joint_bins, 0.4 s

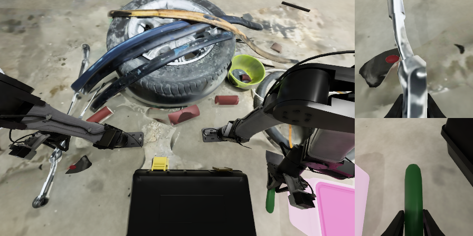R joints -122 82 34 -26 49 77, -232 -383 67, -73 24 -64, 39 91 -11, 27. L joints 67 99 49 -54 -40 -105, -22 479 43, -68 8 -72, 22 97 -9, 29. Camera -77 6 568, 30 -6 -95, -7 -100 4

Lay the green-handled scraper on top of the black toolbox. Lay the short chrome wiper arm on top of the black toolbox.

126 106 144 90 128 127 0 161 113 119 149 122 169 0
